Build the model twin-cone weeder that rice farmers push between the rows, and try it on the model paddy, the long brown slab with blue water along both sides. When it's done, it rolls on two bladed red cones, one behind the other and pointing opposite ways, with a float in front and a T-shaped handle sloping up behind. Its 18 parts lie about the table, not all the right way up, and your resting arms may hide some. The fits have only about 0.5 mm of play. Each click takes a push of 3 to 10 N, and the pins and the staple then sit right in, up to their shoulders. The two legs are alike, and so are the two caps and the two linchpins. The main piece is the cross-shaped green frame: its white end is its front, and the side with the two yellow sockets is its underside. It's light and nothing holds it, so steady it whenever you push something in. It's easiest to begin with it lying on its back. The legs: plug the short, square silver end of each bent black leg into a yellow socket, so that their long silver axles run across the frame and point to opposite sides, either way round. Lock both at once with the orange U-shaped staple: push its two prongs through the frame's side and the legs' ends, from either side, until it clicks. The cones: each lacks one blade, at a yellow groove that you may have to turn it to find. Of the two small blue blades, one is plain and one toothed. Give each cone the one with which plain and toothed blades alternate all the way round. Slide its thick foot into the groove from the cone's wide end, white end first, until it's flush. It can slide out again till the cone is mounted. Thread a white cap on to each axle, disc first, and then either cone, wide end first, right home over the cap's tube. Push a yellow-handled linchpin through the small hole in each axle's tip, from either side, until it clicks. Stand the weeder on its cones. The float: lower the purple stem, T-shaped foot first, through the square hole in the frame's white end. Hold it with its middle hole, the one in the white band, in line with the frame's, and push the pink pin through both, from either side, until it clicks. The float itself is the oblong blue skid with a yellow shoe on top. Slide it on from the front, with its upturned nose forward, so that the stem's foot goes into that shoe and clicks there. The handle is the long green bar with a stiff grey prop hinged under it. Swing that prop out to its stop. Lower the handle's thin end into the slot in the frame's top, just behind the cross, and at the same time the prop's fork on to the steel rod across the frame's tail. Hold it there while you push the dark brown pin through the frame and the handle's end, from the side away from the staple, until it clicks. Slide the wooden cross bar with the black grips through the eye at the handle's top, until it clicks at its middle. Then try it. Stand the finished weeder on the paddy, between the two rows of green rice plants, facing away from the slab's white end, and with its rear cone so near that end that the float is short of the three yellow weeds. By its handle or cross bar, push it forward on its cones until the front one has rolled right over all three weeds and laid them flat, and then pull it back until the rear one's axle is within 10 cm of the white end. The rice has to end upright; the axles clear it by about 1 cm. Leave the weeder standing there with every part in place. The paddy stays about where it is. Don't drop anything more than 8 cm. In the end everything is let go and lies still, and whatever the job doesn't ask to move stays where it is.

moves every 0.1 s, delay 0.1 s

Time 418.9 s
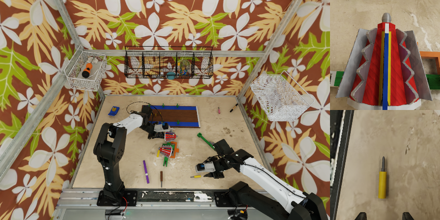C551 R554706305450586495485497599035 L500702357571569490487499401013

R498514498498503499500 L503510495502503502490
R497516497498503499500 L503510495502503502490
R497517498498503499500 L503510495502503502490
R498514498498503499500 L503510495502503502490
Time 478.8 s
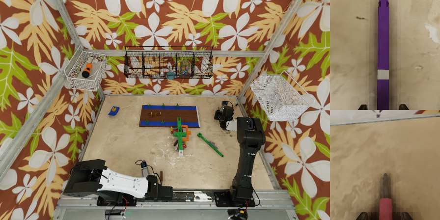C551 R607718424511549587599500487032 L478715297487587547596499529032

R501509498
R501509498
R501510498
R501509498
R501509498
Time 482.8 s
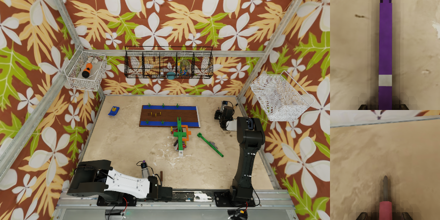C551 R607718424511548587599500488032 L477719298485586549596500529032

R500500499500500500468 L500500499500500500468
R500500499500500500488 L501500499500500500486
R500501499500500500490 L501501498499500500489
R500493499500500500491 L501488498499500499489
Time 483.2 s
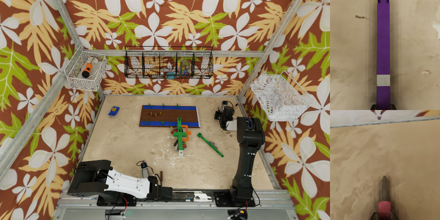C551 R607718424511548587599500488011 L477719298485586549596500529011

R500485499500500500490 L500476498499500500489
R498478494498498499490 L502465499499503501490
R495470490497496499490 L504461501500506502490
R488469479493490497490 L503464502500512506490
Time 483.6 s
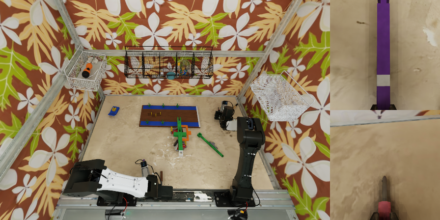C551 R607718423510550586599500489011 L479711298488587549596498528012

R482470470492484496490 L502468504500516510490
R477477462489480495490 L504471506501520512490
R475485459488478495490 L507472508501522512490
R473490457487477495490 L508473509502523512490
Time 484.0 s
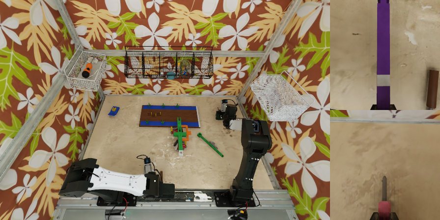C551 R602710415499557582600495505011 L480704299488586549599507512012

R472491455487476496490 L509473510502523512490
R472490454488475497490 L510473509503523512490
R472489454489475498490 L510474510503523512490
R471489453489475499490 L511475510503523512490
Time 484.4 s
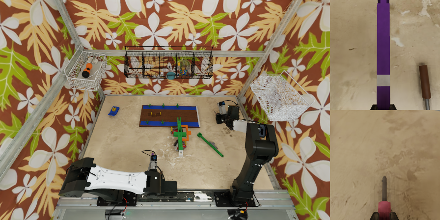C551 R595708404484566573596493527011 L483697300489585552598518490012

R470490451489475499490 L511476510503523512490
R470491450490475500490 L511477510504523512490
R470492448490475501490 L512478510504523513490
R469492448490475502490 L512478510504522513490
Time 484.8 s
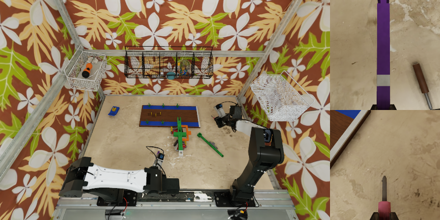C551 R588706393470572562587495549011 L486692302491584554591529470012

R469491448491475503490 L513478510504522513490
R469491447491475505490 L513478510504522512490
R468490446492475506490 L513478510505522512490
R468491446492476507490 L514478510505521513490
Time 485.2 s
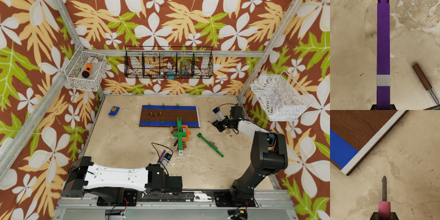C551 R582704382457576549574500567011 L489687304492582557578540453012

R468490446492476508490 L514478510505521513490
R467489445493476509490 L515478511505521513490
R466488443493477509490 L514478511505521512490
R466487443494478510490 L514478510505521513490
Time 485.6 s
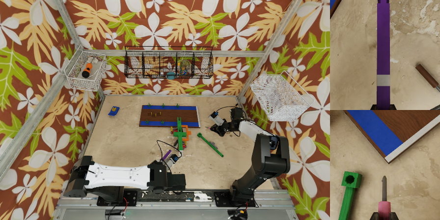C551 R576702371445576535560507580011 L492682307493580560561551439012

R465486443494478511490 L515479510505521513490
R464486443494478513490 L515480510505520512490
R464486441494478515490 L514481510505518512490
R469487449495482513490 L512483508505514508490
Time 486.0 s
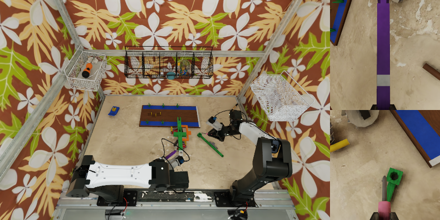C551 R568701359434572521542513590011 L495678309495578563540559430012

R469485448495483514490 L512484508505514508490
R468483447496483515490 L512484508504514508490
R471484450495485514490 L513484507504512507490
R470483449495485515490 L514483507504513507490
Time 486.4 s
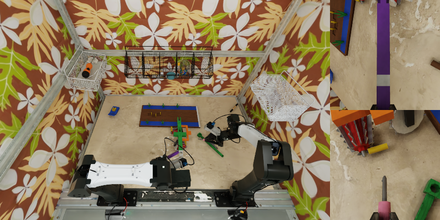C551 R561699348425566509527518595011 L497675310495576565524564427012

R470482448496486517490 L514484507505514508490
R472483450496488516490 L512485507505512507490
R472482449495488517490 L514484508505513508490
R471480449496489517490 L515482509505514509490
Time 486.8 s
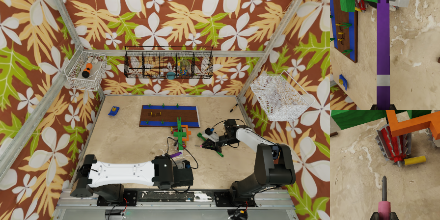C551 R555697338418557499513520597011 L499673311496574567508567426012

R474481453495490516490 L514483508505513508490
R482483464495493513490 L515482508505515510490
R489485478496497509490 L515482509505517512490
R493489483495498507490 L518480510506518514490
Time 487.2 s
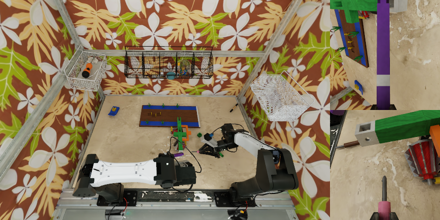C551 R550695330413549493503520598011 L502669313496572569488568428012

R494490483495499506490 L518479510506519515490
R494491484495499505490 L519479510506520516490
R495491484495499505490 L518480510506520516490
R495491484495499504490 L517480511507520517490
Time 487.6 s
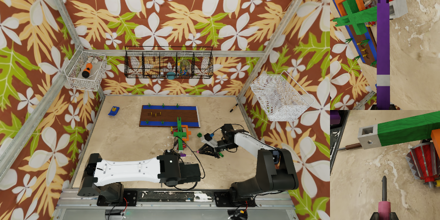C551 R550695330413548493503521598011 L506665315497570572463566435012

R495491484495499504490 L517481510507519517490
R495491484495499504490 L518481510507519517490
R495491484495499504490 L518481510506519517490
R495491484495499504490 L518481510506518518490
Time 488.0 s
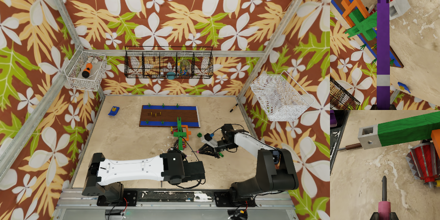C551 R549694330413548492503520598011 L509661317498566575439559447012

R496493486495499504490 L518481510507518518490
R497495490495500503490 L518483510507518518490
R498498495496500501490 L517484510507518519490
R499499497 L518483510507517518490
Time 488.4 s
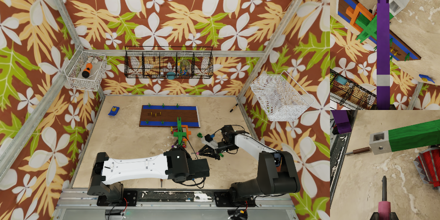C551 R548693327411545491502523597011 L513658320498563578419545462011

R499499498 L519483510507517518490
R500499498 L519484510507516518490
L519484510507516518490
L520485510507516518490
